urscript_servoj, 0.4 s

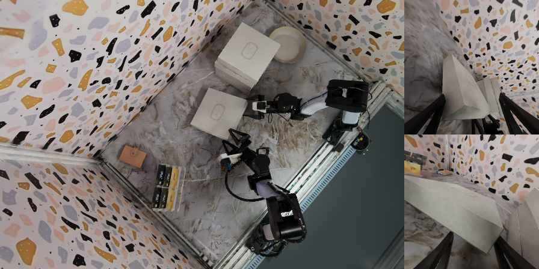R joints 27 116 35 67 -8 -14, 403 -76 67, 80 56 -22, 60 -77 21, 66. L joints -41 106 31 66 -32 -70, 378 88 117, 98 -15 -13, 5 -42 90, 92. Camera 367 282 1164, 10 -13 -99, -79 -62 0
servoj([0.4667, 2.0248, 0.6026, 1.1770, -0.1469, -0.2481]) # right
rq_move(76) # right
servoj([-0.7138, 1.8474, 0.5466, 1.1480, -0.5667, -1.2262]) # left
rq_move(4) # left

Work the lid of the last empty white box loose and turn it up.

servoj([0.5340, 2.1036, 0.5802, 1.3071, -0.0161, -0.2443]) # right
rq_move(77) # right
servoj([-0.7183, 1.8563, 0.5599, 1.1083, -0.5038, -1.2631]) # left
rq_move(6) # left
